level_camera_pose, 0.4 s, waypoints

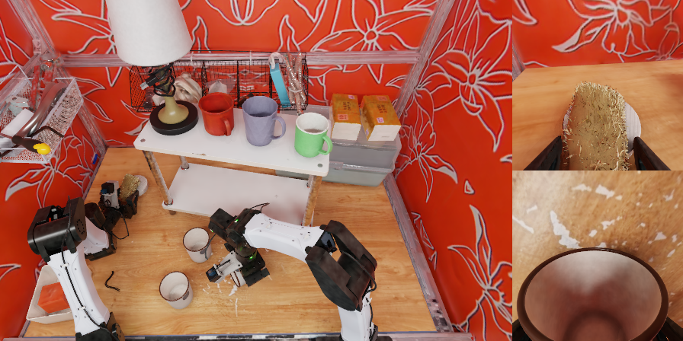R -34 839 338, -1 100 2, -52 -2 86, 94. L -469 854 619, 16 14 98, 99 0 -16, 66. Camera 882, -1 76 64, 100 1 0
R492710335499600502448498586094 L383713405516514598599500484066

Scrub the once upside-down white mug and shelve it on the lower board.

R493710335503600503449499586094
